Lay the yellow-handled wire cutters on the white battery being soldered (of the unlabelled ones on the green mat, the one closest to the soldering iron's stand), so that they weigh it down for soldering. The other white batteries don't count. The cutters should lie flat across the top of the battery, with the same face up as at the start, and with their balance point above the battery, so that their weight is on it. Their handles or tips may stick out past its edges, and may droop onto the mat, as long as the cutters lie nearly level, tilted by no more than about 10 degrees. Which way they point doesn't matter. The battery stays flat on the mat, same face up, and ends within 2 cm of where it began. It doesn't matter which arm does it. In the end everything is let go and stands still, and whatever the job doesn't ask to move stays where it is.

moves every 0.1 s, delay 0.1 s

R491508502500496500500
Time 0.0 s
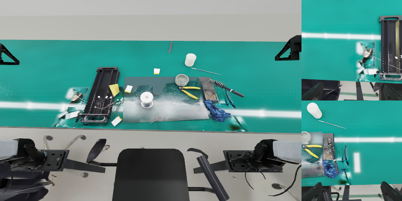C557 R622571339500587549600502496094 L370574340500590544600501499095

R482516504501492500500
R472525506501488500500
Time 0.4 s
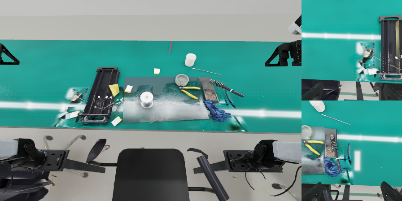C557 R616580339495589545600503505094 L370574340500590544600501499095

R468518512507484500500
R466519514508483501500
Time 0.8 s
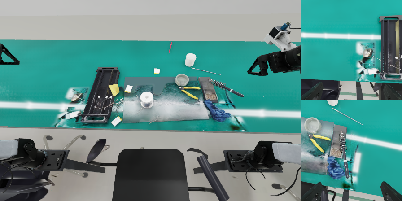C557 R606590342488588545598502521094 L370574340500590544600501499095

R463519514508482502500
R463519514508482502500
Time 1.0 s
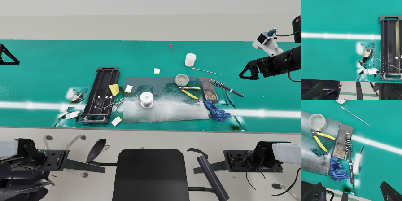C557 R601595344484588545596503529094 L370574340500590544600501499095

R463519513508482502500
R463520514507481503500
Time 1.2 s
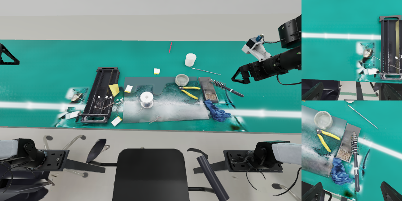C557 R595599345480587544593502538094 L370574340500590544600501499095

R463521514506481503500
R462524514505481503500
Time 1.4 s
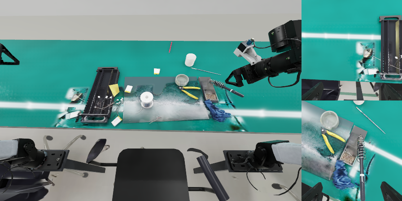C557 R592602346477586544590502544094 L370574340500590544600501499095

R461527513505481503500
R462527512505481504500
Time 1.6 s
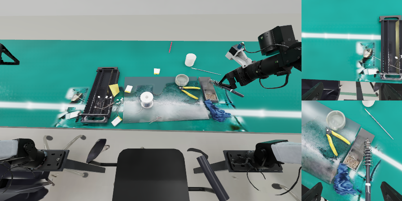C557 R585608348471586542585502553094 L370574340500590544600501499095

R462527513505481504500
R463526513505481504500
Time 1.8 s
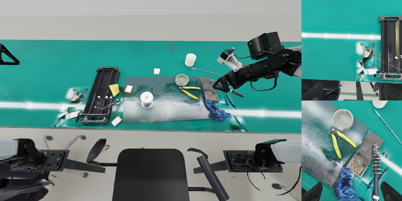C557 R580613349467586540580503560094 L370574340500590544600501499095

R464523512505482504500
R474514508504487504500
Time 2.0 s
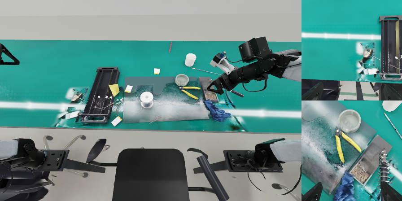C557 R575618351463585537575503566094 L370574340500590544600501499095

R478511507504488504500
R480511506504489503500
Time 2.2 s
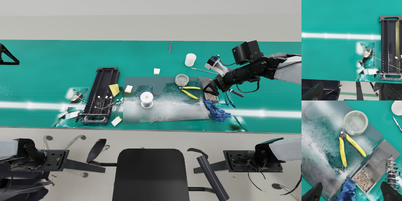C557 R572619353461584537572502570094 L370574340500590544600501499095

R480514504502489503500
R482515502501490503500
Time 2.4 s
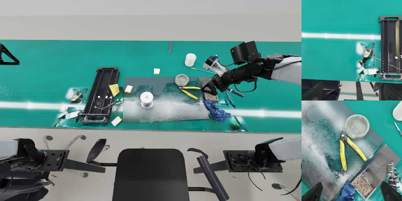C557 R570621354459584537569502573094 L370574340500590544600501499095

R485511501501491503500
R487509500501493503500
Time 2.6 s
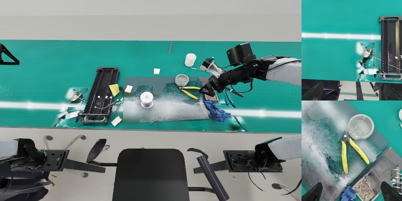C557 R569623355458583536567502575094 L370574340500590544600501499095

R487508500501493503500
R488510499500493502500
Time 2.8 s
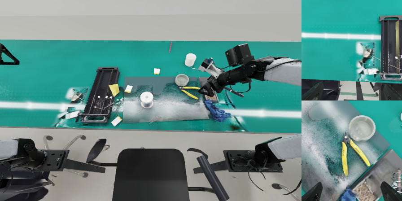C557 R568624355457583536565502576094 L370574340500590544600501499095

R489511499500493502500
R489511498500494502500
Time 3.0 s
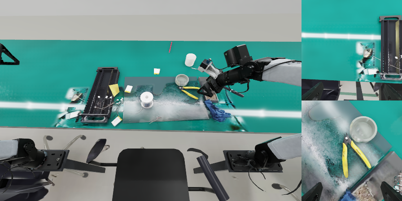C557 R567625356456583535564501577094 L370574340500590544600501499095

R491507497500495502500
R492505497500496502500
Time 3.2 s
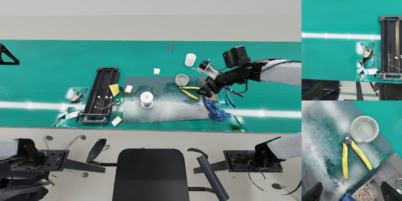C557 R566627356456583534563501578094 L370574340500590544600501499095

R493503497499496502500
R493503496499496502500
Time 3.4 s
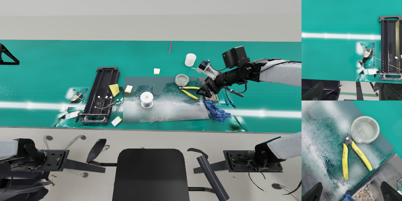C557 R566627356456582535563501578094 L370574340500590544600501499095

R493503496499496502500
R493503496499497502500
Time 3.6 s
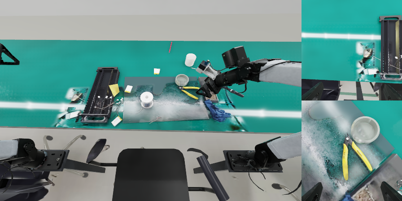C557 R566627356455582534562501578094 L370574340500590544600501499095

R495503496499497502500
R497502497
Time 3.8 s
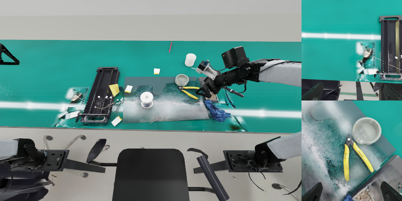C557 R565627356454582533561502579094 L370574340500590544600501499095

R499501498
hold
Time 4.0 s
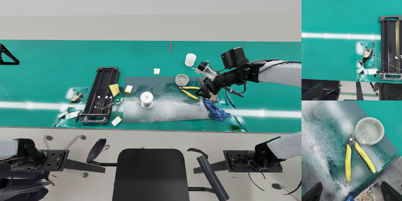C557 R564627355453582533560503580094 L370574340500590544600501499095

hold
hold
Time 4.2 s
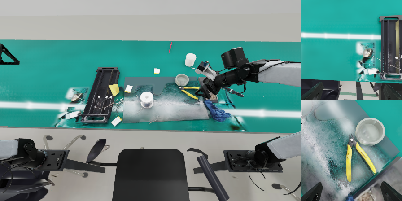C557 R564627355452582532560503580094 L370574340500590544600501499095

hold
R494513502501502501474
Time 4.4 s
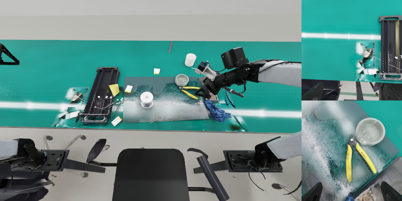C557 R564627355452582532560503580094 L370574340500590544600501499095

R487526503502503502474
R483534505503503503460
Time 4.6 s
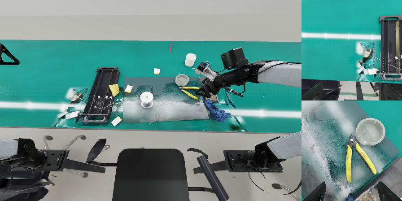C557 R563631354452581532559503581069 L370574340500590544600501499095

R484530509504504504473
R488519516506506504486
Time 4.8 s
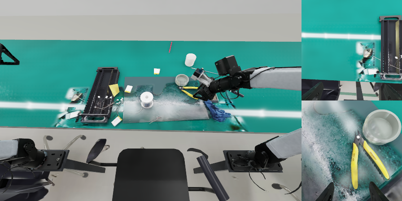C557 R560639352451582530559506581044 L370574340500590544600501499095

R492505517507506504500
R493503516507505503500
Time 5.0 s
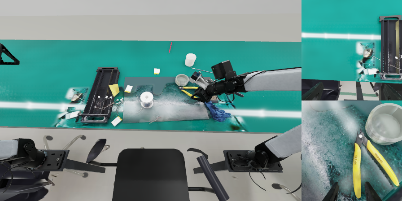C557 R558642354450580532560505580043 L370574340500590544600501499095

R495504514505504501500
R496508512503504500500
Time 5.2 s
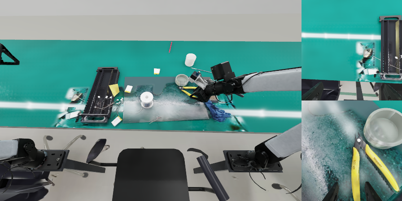C557 R557642355449578535560504580043 L370574340500590544600501499095

R497509509502503500500
R498506509502503500500
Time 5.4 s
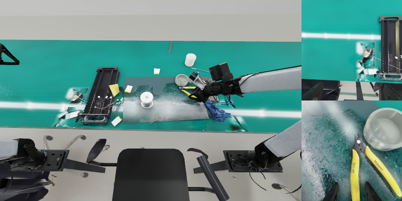C557 R557644356449579535561504579043 L370574340500590544600501499095

R498505508502503500500
R498506507502503500500
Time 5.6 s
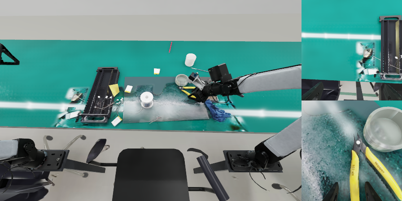C557 R556645357449578535561504579043 L370574340500590544600501499095

R498507507502503499500
R499506506501503499500
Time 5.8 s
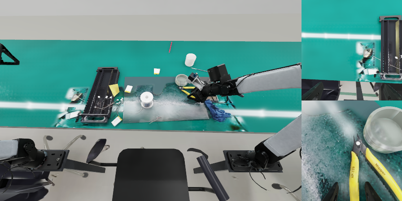C557 R556646357448578536561504579043 L370574340500590544600501499095

R500503505501503499500
R500501505501503499500
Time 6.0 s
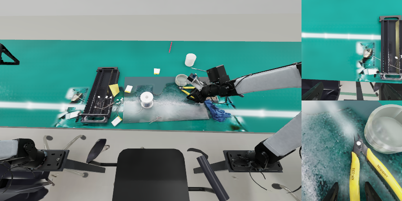C557 R555647357448578536561504579043 L370574340500590544600501499095

R501501504501503499500
R501501504501503499500
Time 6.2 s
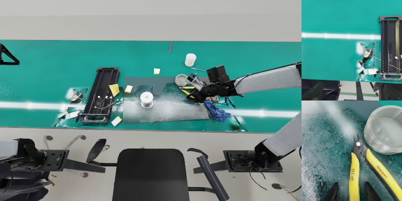C557 R555647358448578536561504579043 L370574340500590544600501499095

R502501504501503499500
R502501503500503499500
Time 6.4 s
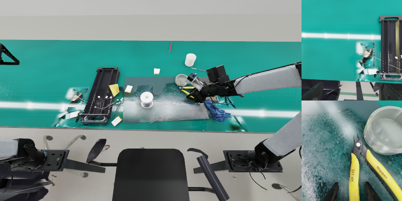C557 R555647358448577536561504579043 L370574340500590544600501499095

R502501502
hold
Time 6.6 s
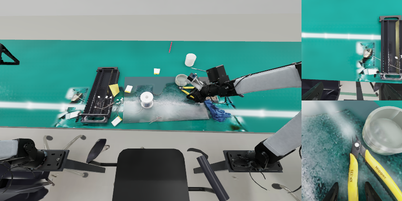C557 R556647358449578537562503578043 L370574340500590544600501499095

hold
R501501501
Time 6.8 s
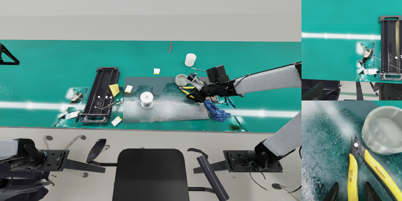C557 R556647358449578537563503578043 L370574340500590544600501499095

R501502501
R500502500500500499464
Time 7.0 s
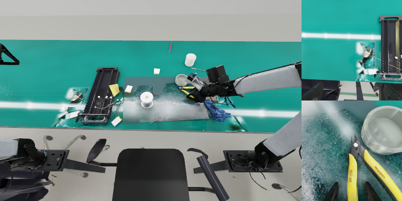C557 R556647358449578538563503578043 L370574340500590544600501499095

R500502500500500499464
R501502500500500499481
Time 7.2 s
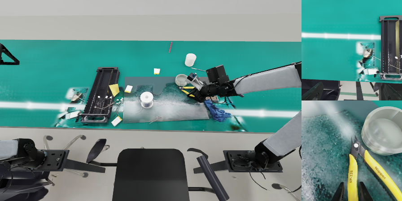C557 R555647358449577538563503578021 L370574340500590544600501499095

R501502500500500499492
R501502499500500499492
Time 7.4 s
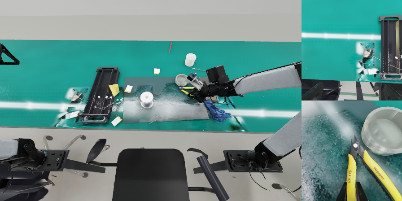C557 R555647358449577538563503578016 L370574340500590544600501499095

R501502499500500499492
R501491498
R501480496
R497462494
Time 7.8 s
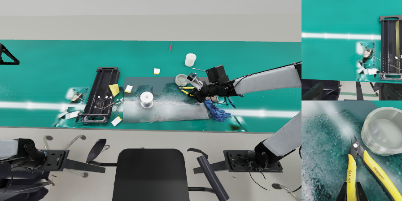C557 R555647358450578538563503578016 L370574340500590544600501499095

R493445493
R473436497501501502490
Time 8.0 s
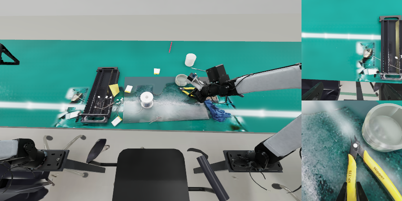C557 R556643356453581536563503577016 L370574340500590544600501499095

R456434502503502504490
R449452503502502503490
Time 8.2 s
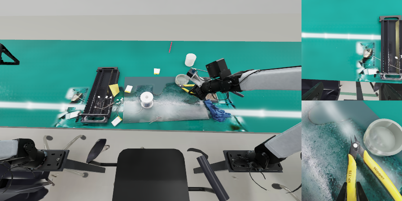C557 R549634357452579537562501578016 L370574340500590544600501499095

R453470502500503502490
R459483505499505502490
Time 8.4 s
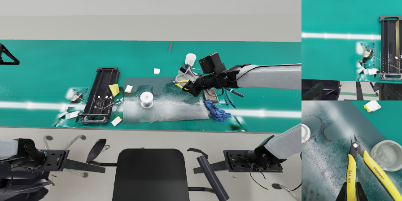C557 R542629356451578538561501579016 L370574340500590544600501499095

R475491505499505501490
R473490506500505502490
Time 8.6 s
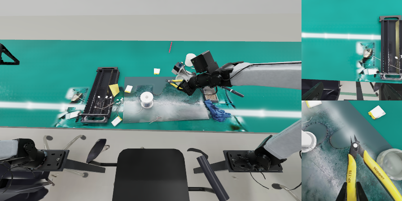C557 R534630356452580536562502578016 L370574340500590544600501499095

R467484508502504503490
R455480512503504504490
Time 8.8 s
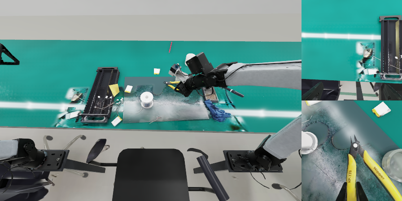C557 R532630356454581537564501577016 L370574340500590544600501499095

R464480509503503505490
R466481509502503504490
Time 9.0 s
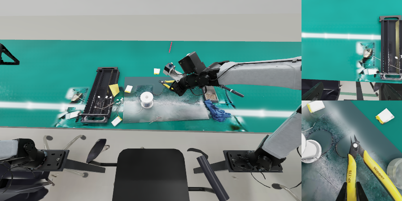C557 R523629356453580537563502577016 L370574340500590544600501499095

R466483509502504503490
R457482512502504503490
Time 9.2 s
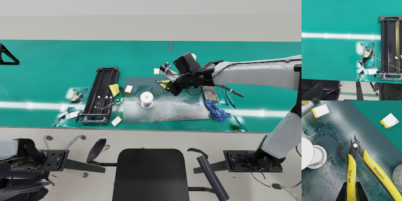C557 R520629357454580538565502576016 L370574340500590544600501499095

R465483507502502504490
R466483505502502504490
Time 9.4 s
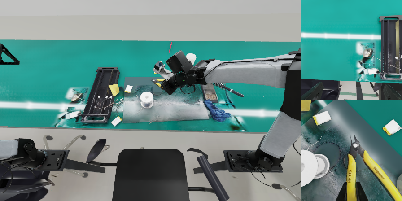C557 R512629357453580538565501576016 L370574340500590544600501499095

R467484507502503503490
R461483510502504503490
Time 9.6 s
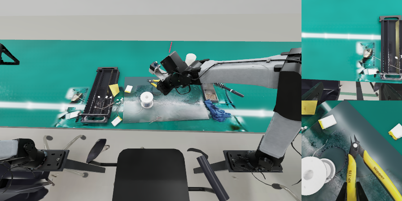C557 R509629358454580538566501575016 L370574340500590544600501499095

R468483507502502504490
R475484504502502504490
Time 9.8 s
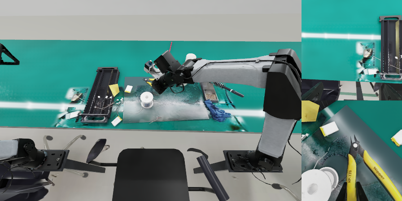C557 R502628358454580539566501576016 L370574340500590544600501499095

R481484505501503503490
R479484508502503503490
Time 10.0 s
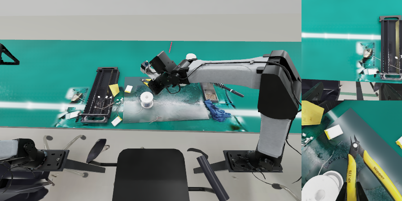C557 R500628358454580539566501575016 L370574340500590544600501499095

R478484506502502504490
R482484504502501504490
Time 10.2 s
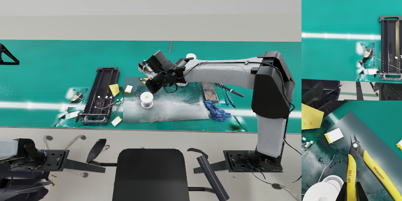C557 R497628359454580540567501574016 L370574340500590544600501499095

R485485504502501503490
R486484506502501503490
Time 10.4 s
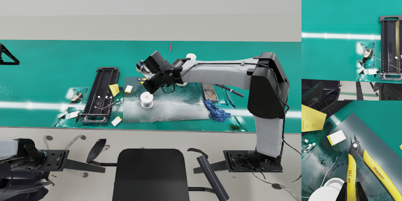C557 R495628359455580539567501574016 L370574340500590544600501499095

R486483506502501504490
R486484505502501504490
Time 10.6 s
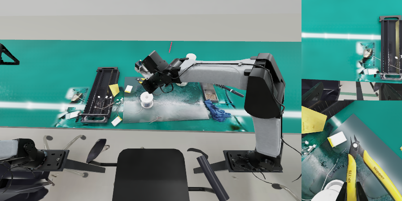C557 R494628359455580540567501574016 L370574340500590544600501499095

R486484504502501504490
R489484504502501504490
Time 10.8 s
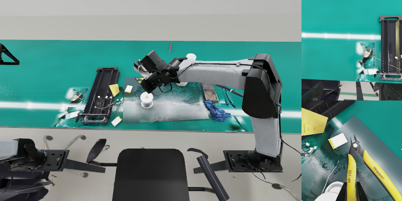C557 R493628359455580540567501574016 L370574340500590544600501499095

R491484503502501504490
R494484504502501504490
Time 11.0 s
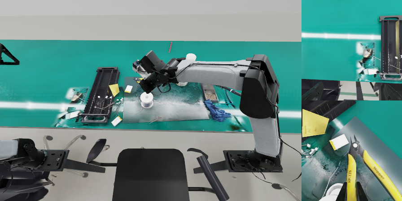C557 R491628359455580540567501574016 L370574340500590544600501499095

R494484504502501504490
R494483504502500504490
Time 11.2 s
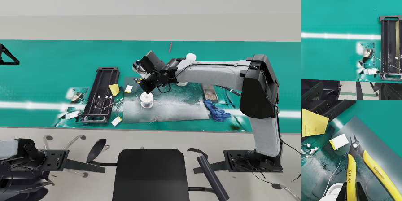C557 R492628359455580540568501574016 L370574340500590544600501499095

R494483504502500504490
R494485504502500504490
